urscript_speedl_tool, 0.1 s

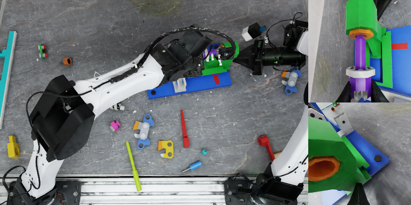R 269 772 412, -86 48 19, 36 30 88, 0. L 134 701 385, 41 74 53, 16 51 -85, 30. Camera 815, 1 95 32, 100 -1 0

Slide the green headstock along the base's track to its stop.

speedl(in_tool([0.000, 0.000, 0.000, 0.00, 0.00, 0.00]), a=5) # right
rq_move(255) # right
speedl(in_tool([0.024, -0.003, 0.011, 0.00, 0.00, 0.00]), a=5) # left
rq_move(194) # left
